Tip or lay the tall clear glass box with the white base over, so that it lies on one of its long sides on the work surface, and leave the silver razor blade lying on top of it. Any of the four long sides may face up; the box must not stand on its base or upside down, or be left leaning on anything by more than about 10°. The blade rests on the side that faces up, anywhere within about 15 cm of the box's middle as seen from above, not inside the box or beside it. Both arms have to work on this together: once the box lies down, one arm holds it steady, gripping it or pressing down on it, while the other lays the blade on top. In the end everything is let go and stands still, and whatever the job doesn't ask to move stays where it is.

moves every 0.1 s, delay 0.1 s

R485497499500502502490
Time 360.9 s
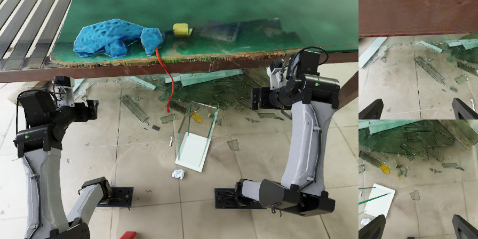C561 R574635349502587549600499498092 L413638353504557582600497498092

R471494498501504503490
R462492497501505504494
R460489494502507505489
R462486491503510505490
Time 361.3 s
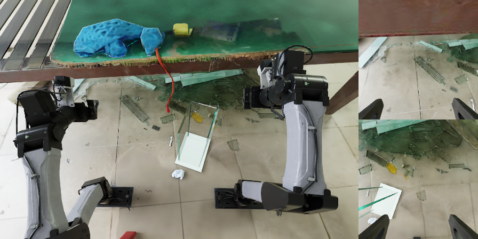C561 R565635350499587548600502499080 L413638353504557582600497498092

R465484490504511505495
R465482489504512505489
R466483488504513505489
R469484488504512505495
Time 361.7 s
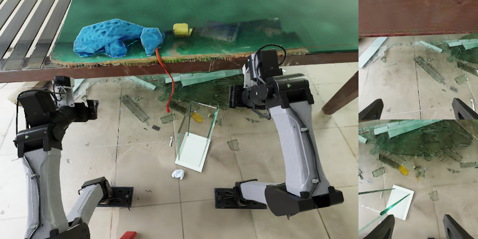C561 R550632349497586551600506495065 L413638353504557582600497498092

R469489490503513505489
R468491491503514505489
R468493493502513505495
R468495493502514505495
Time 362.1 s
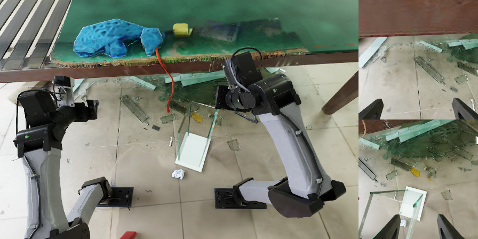C561 R534629346494583555599513490052 L413638353504557582600497498092

R469497493503514505495
R470498493503513504500
R470501493503514504500
R471502494503515504500
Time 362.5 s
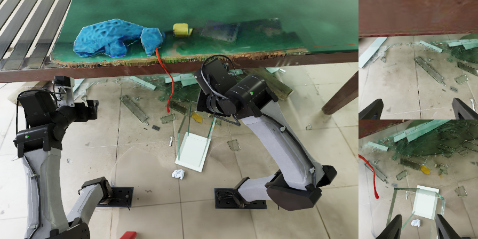C561 R521630344494582557597519483047 L413638353504557582600497498092

R473504494503514503500
R485501496503512502500
R490501497503511501500
R493501497503510501500
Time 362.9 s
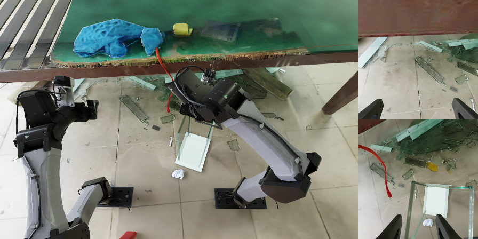C561 R512633342496582558594522475047 L413638353504557582600497498092

R491502496502508500500
R491504496502507499500
R494503497502506499500
R496501497502506498500
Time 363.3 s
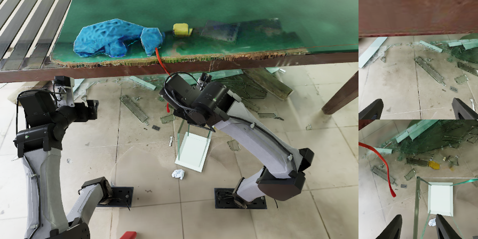C561 R508635341497581558593524471047 L413638353504557582600497498092

R497501498502505498500
R497502498502505498500
R497501497501504498500
R499500497502504498500
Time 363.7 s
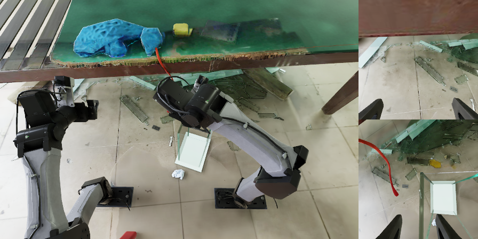C561 R505636340499581559591525468047 L413638353504557582600497498092

R500499498501503497500
R503498499502502497500
R504498500501502497500
R505497499501501496500
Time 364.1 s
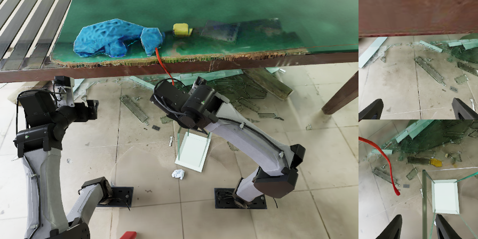C561 R504637340499581559590526466047 L413638353504557582600497498092

R505497499501501496500
R504498499501501497500
R504499498
R503500499
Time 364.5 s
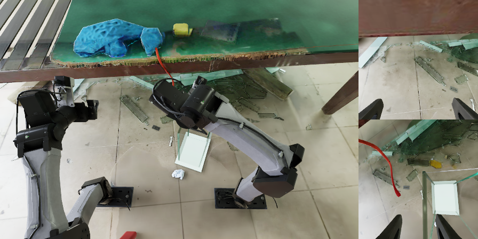C561 R504636340501580560590525465047 L413638353504557582600497498092

R502500499
hold
hold
hold
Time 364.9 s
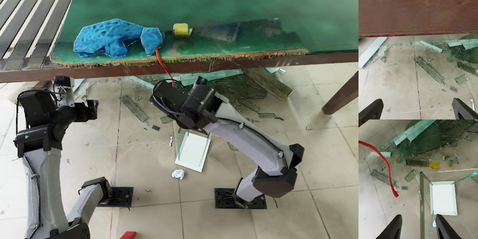C561 R505636340502580560591524465047 L413638353504557582600497498092

hold
R501509505503500494500
R502517509505500489500
R505527515503499485500
R505530519501499486500
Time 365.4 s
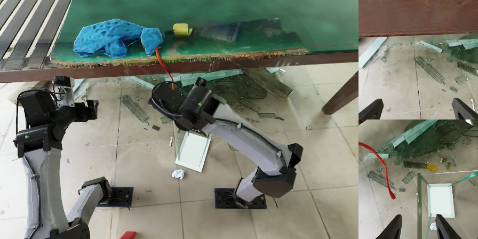C561 R506638341507579561592519465047 L413638353504557582600497498092

R503526522500499489500
R503517518501499494500
R504514517500499495500
R503514514500499495500
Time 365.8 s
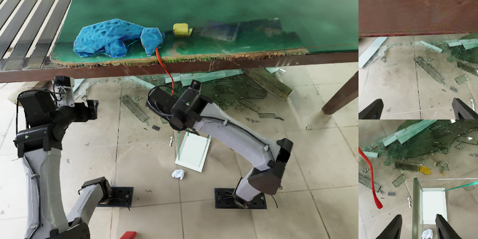C561 R507645344515578560594508466047 L413638353504557582600497498092

R503514515500500495500
R503516513499500495500
R503515512499500495500
R504514512499500496500
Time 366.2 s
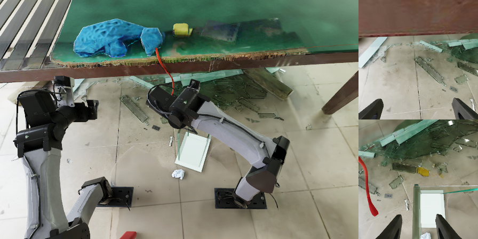C561 R508647347518578560594504466047 L413638353504557582600497498092

R504514512499499496500
R504514512499499496500
R503512510500500496500
R502509508
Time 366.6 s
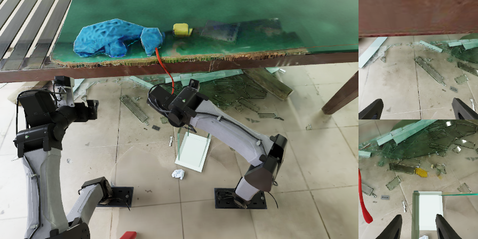C561 R508650349520578559594501466047 L413638353504557582600497498092

R502508506
R503507505
R503507505
R502507505
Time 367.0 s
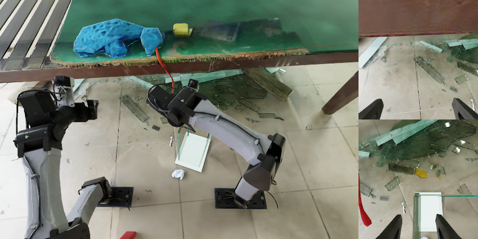C561 R508651349521578559594500466047 L413638353504557582600497498092

R502504504
R501502504
R501501502
hold
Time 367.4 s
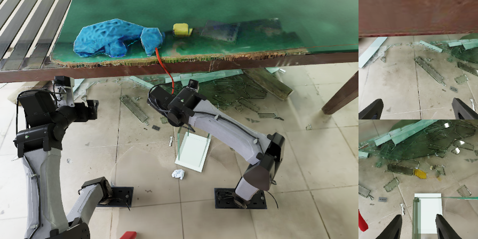C561 R509652350522578559594499466047 L413638353504557582600497498092

hold
hold
hold
R500500499499500500460
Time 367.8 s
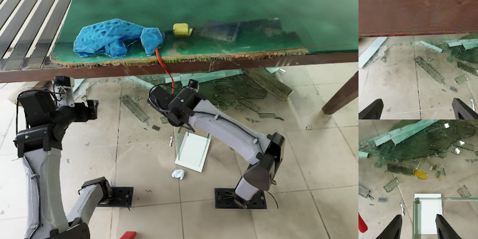C561 R509652350522577559594499466047 L413638353504557582600497498092

R500500499499500500460
R500500499499500500474
R499503499499500501494
R499502499499500501495
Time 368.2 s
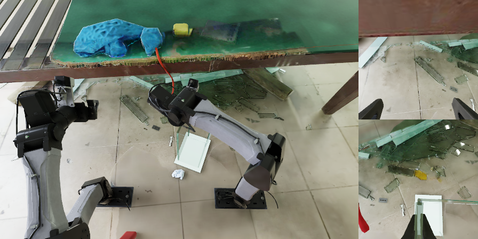C561 R509651351522577560594500467006 L413638353504557582600497498092

R500502499499500501495
R501495499
R501488499498498500495
R501488501499495501495
R502488503499492501495
R505487504500487501495
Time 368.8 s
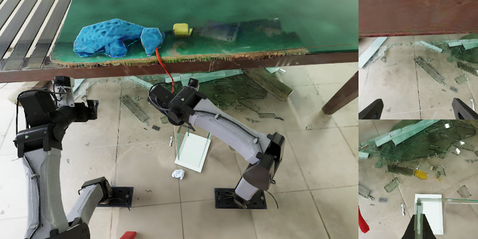C561 R509651351522578559594499466006 L413638353504557582600497498092

R507487505501483501495
R512486505502480502495
R514485506502480503495
R515484505503484504495 L509509500499508501494
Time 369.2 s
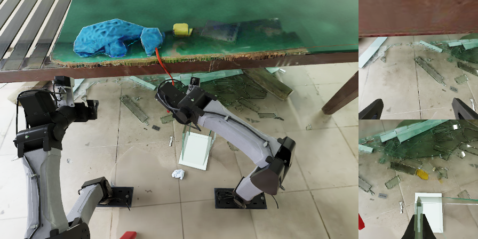C561 R511651352514579559597500477006 L413638353504557582600497498092

R500500500500500500495 L500500500500500500494
R500500500 L500500500
R496500500 L499498500
R497499500 L499498500
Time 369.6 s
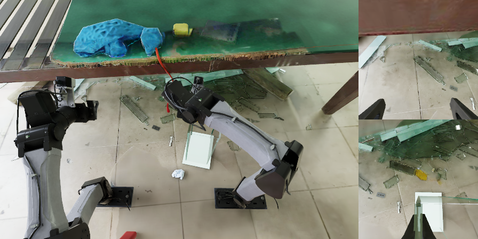C561 R514651352513580559598500479006 L413639353505557582600497496087

R497499500 L500498500
R497499500 L500498500
R498492501501500500495 L500498500
R500484503501499500495 L500498500
R500485503501497500495 L500498500
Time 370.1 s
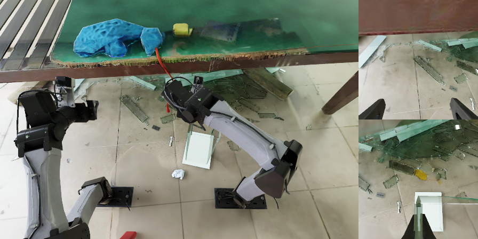C561 R514651352514580558598499478006 L413639353505557582600496497087

R500485502501496500495 L500498500
R499485502502495501495 L500498500
R498485502502494501495 L500498500
R498485503502493501495 L500498500
R498485503502492501495 L500498500
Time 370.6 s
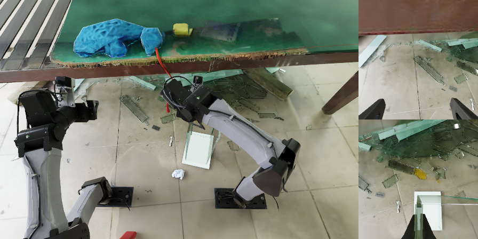C561 R514651352514580558598498479006 L413639353504557582600496497087

R498485503503492501495 L500498500
R497485503503492501495 L500498500
R497485503503491501495 L500498500
R497485503503491501495 L500498500
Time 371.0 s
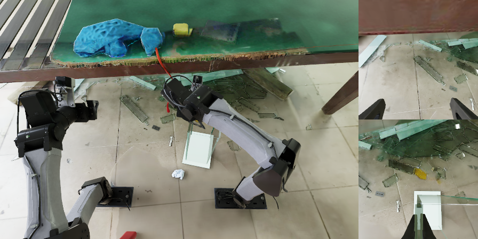C561 R513651353513581557598498481006 L413639353504558582600496497087

R500486502503492502495 L500498500
R503486501504494503495 L500498500
R506485500504496505495 L500498500
R509483499505497506495 L500498500
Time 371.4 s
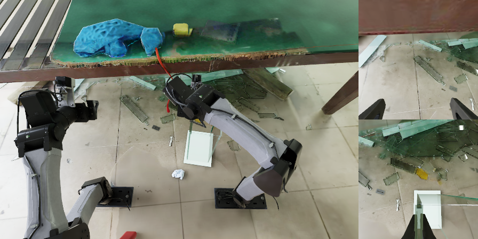C561 R514651353509582557599498486006 L413639353504558582600496497087

R513483499505498507495 L509508501500509501495
R517483499506499508495 L517517501499516502495
R520483499507501510495 L524527501498523503492
R522485499507501510495 L529535502497527504494
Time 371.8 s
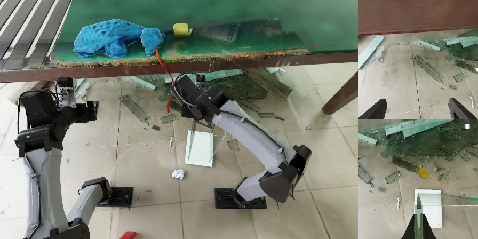C561 R517650352504582557599502489006 L415641353508558581600498492081

R526486499506501511495 L531537503497529505491
R529486499506501513495 L532536504497531505494
R535487498506501515495 L532538506497531505492
R539489497506501516495 L531540505497531505494
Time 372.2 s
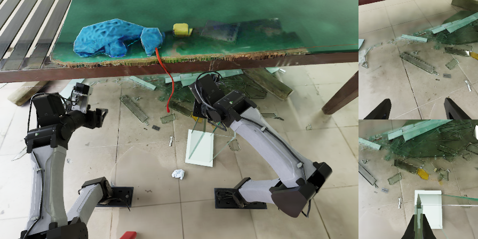C561 R525648351496581559598514488006 L423650353524562575595501468070

R540491497506501517495 L530539504497529505491
R539494497505499518495 L528535504498528504494
R530496497505497515495 L524529503499524503500
R528499497505496515495 L523529502499522502494
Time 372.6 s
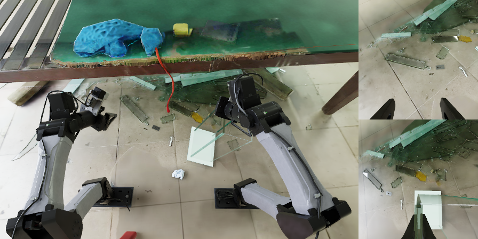C561 R541646350485577562594531484006 L430660355538567564584505446061

R527501498505495515495 L523530501498521501494
R530503498505495517495 L524531501498522500500
R532505499505495516495 L524533501497522500494
R532508499505494515495 L525533499497522499494
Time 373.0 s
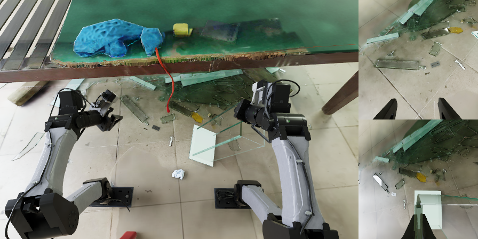C561 R556647348473571565586548483006 L436667357547569555571507430053

R531509499505494514495 L526532498498522499500
R531512499505493512506 L526532498498522498494
R532514499505494511500 L526532497498522497494
R533516499505494509500 L526532497497522497500
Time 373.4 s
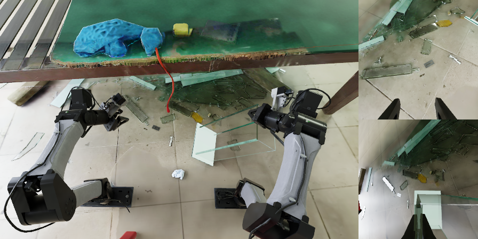C561 R567649346464565566579559484006 L441674358554571546559508419046

R532520499504494509508 L527532496497522496500
R531522498504493508500 L528532495497522496500
R532524498504494506500 L528529496498522495500
R531526497503494504514 L528527497499521495500
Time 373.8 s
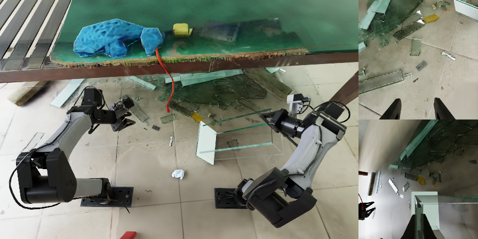C561 R580655345456558569570570485007 L448683359561572533542506410045

R530528496503494503500 L528526498499521494500
R527525496503494506496 L527523500500521494500
R519517498506495511490 L527522503500521494500
R516513499506496513492 L527522503500521494500
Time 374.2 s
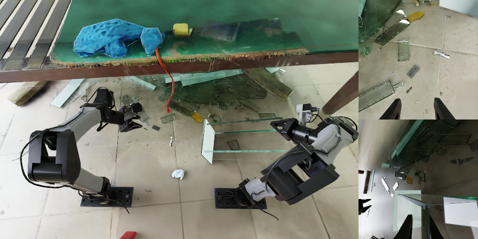C561 R595668343452557567567573486018 L455692360567572519523504403045

R520517498506497509493 L526523502500521494500
R521521499505497508500 L524524501499521495500
R522524499505497506506 L523525502498521496500
R523527500505496505500 L522525501497520497500
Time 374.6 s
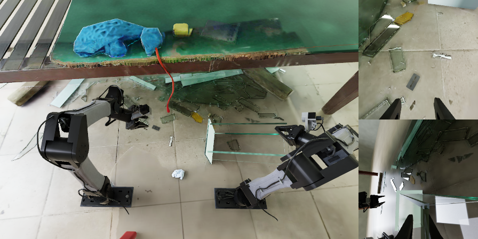C561 R603677342445548569556582488017 L462699365569571509504508400045

R524531500505496503508 L519526499496521499500
R524534500504497502500 L516527495493521502500
R519528500504497500500 L511525492492519503500
R515525500503497500507 L505524488490517505500
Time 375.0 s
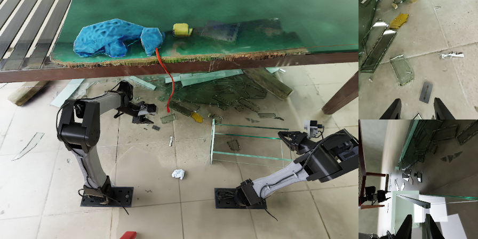C561 R610688341441541570548587490021 L468705372569573500485514402045

R512522501503496499500 L500522485489515507500
R511522501503496498500 L497521484488514508500
R509519501503496498500 L496520481488512508500
R507515501503496497490 L495518477487511508500
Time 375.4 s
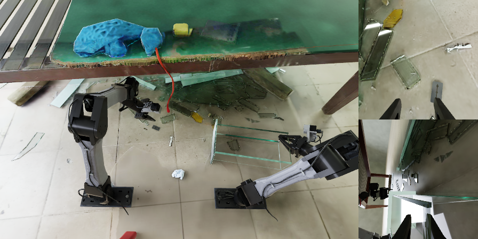C561 R613695341439537570543590491022 L469708376563577494472515405045

R506513501503496496490 L494517476486510508500
R505512501503496495490 L494516477486509507500
R505512501502497495490 L493515476486508506500
R506513501502496495490 L493515475486507506500
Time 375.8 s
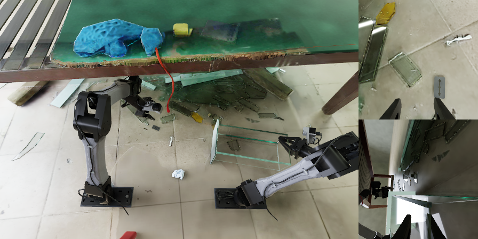C561 R614698340438534571540591491022 L468709378557581490465513407045

R506514502502496494490 L493515475486507506500
R507514502502496494490 L494515476486507506500
R506512501502496493490 L495515475486506505500
R505510501502496492490 L496514474486504503500
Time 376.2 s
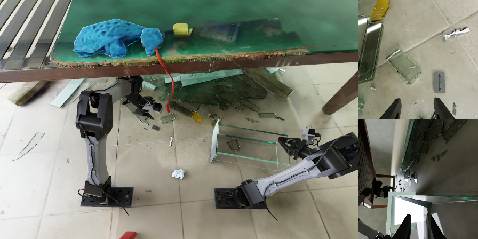C561 R615699341437532571538592491022 L467709378553584487460512409045

R505509501502496492490 L496514473486503502500
R505508501502496492490 L497513474486502502500
R505508501502496492490 L497513474486502502500
R505508501502496492490 L497511476487502501500
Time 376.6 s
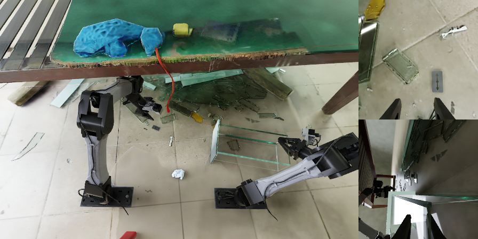C561 R615700341437532571538592491022 L467710377551584485458509409045

R504508501502496492490 L498506481490501501500
R504506501502497492490 L499500487493500500500
R503506501502497492490 L499498492496500500500
R503506501501497492490 L500498495
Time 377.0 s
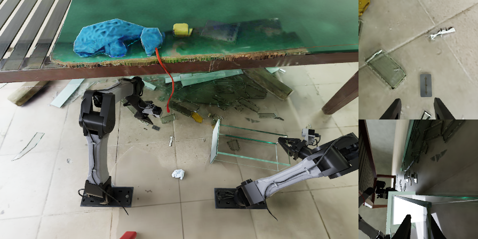C561 R615700341437532571537592492022 L466713372550584476457500410045

R503505501501497492490 L501499498
R503505501501497492490
R503505501501497493490
R503505501501497493490
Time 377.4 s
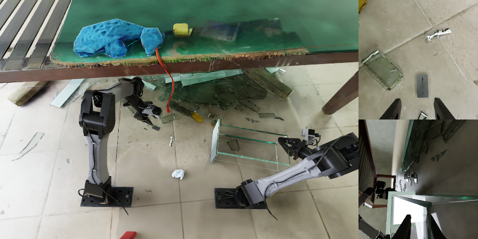C561 R615700341437532571537592492022 L466713371549583475457499410045

R503505500501497493490
R503505500501497493490
R503506499501498493490
R503505499501498493490
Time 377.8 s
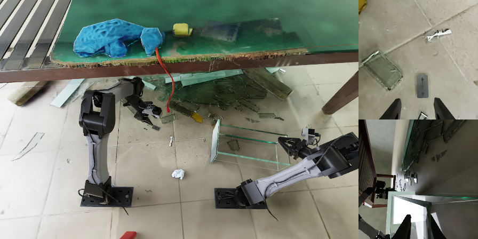C561 R615700341437532571538592492022 L466712371550583475457499410045

R503505499501498494490
R503505499501498494490
R503505499501498494490 L501508498500499499500
R503505499501498494490 L501516496
R503505499501498494490 L502523493500498499500
R503505499501498494490 L502525494
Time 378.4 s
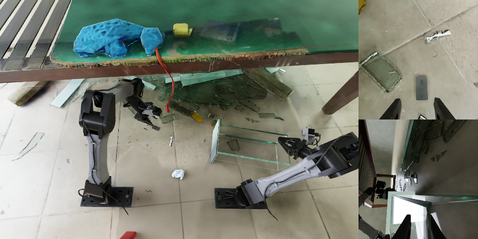C561 R615700341437532571538592492022 L466715370551582474457498410045

R503505499501498494490 L502523497
R503505499501498494490 L502517502
R503505499501498494490 L501516503
R503505499501498494490 L500516502
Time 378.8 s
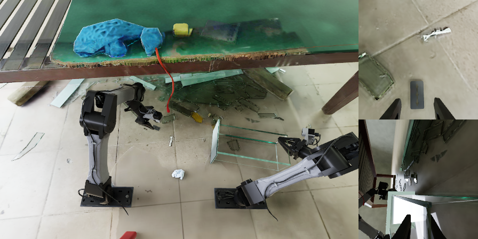C561 R615700341437532571538592492022 L467718368551582475457499410045

R503505499501498494490 L500516501
R503505499501498494490 L500516500
R503505499501498494490 L500515500
R503505499501498494490 L500514500
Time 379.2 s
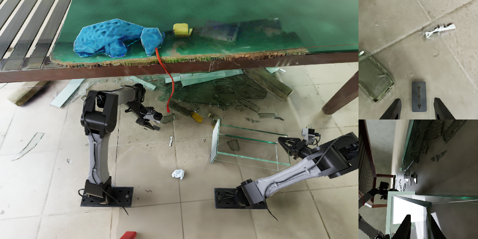C561 R615700341437532571538592492022 L467721369551582476457500410045

R503505499501498494490 L500513499
R503505499501498494490 L500512499
R503505499501498494490 L500511499
R503505499501498494490 L500510499499498501495
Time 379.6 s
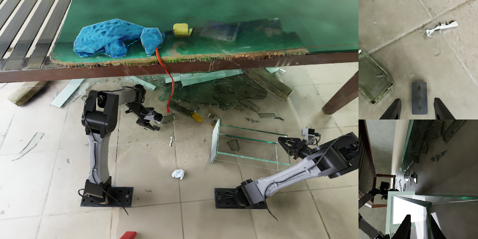C561 R615700341437532571538592492022 L467723369551582476457500410045

R503505499501498494490 L499509499499498501495
R503505499501498494490 L499509499499498501492
R503506499501498495490 L499508499499498500492
R503506499501498495490 L499508499499498500492
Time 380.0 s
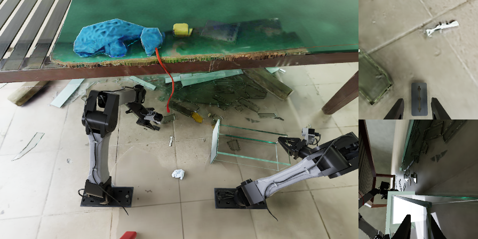C561 R615700341437533570538592492022 L467723369551582476458500409034

R503506499501498495490 L499507499500498500492
R503506499501498495490 L499504500500499500492
R503506499501498495490 L500501501500499500492
R503506499501498495490 L498501500500500501492
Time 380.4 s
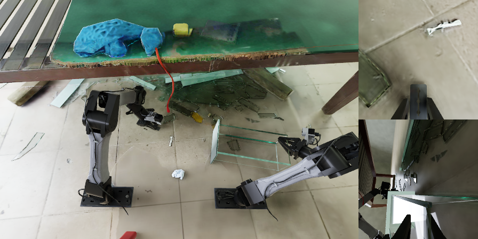C561 R615700341437533570538592492022 L467725369552582476459500409024

R503506499501498495490 L498502499500500501492
R503506499501498495490 L498501499500500501492
R503506499501498495490 L498501499500500501495
R503506499501498495490 L498501499500500501495
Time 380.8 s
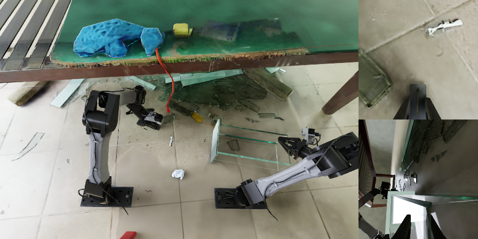C561 R615700341437533570538592492022 L468725369552582476459500409021

R503506499501498495490 L498501499500500501506
R503506499501498495490 L499501499
R502506499501498495490 L499501499
R503506499501498495490 L498501499
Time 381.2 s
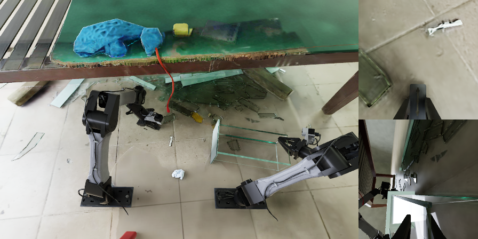C561 R615700341437533570538592492022 L468725369552582476459500409021

R502506499501498495490 L498501499
R502506499501498495490 L498501499
R502506499501498495490 L498501499
R502506499501498495490 L498501499
R502506499501498495490 L498501499
R502506499501498495490 L498501499
R502506499501498495490 L498501499
R502506499501498495490 L499501499
R502506499501498495490 L498501499
R502506499501498495490 L500486493501499500500
R502506499501498495490 L503470487502497499500
R502506499501498495490 L507465475504496498500
R502506499501498495490 L513459474508495496500
R502506499501498495490 L517461486511495495500
